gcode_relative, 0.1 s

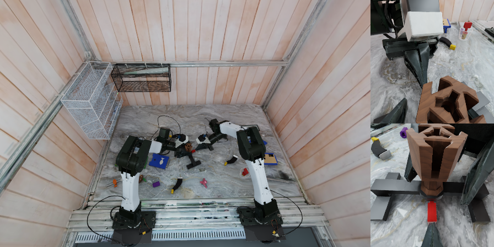R 368 -23 24, -31 82 -48, 92 39 7, 0. L 353 25 56, -3 -95 -30, -100 1 5, 65. Camera -117 59 880, 63 -1 -78, -2 -100 0

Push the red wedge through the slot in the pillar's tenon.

T1 G91 G1 X1.3 Y-2.4 Z0.9 A-0.1 B-0.2 C0.1 S0.0
T2 G91 G1 X-0.4 Y0.2 Z-0.1 A0.0 B0.0 C0.0 S64.7
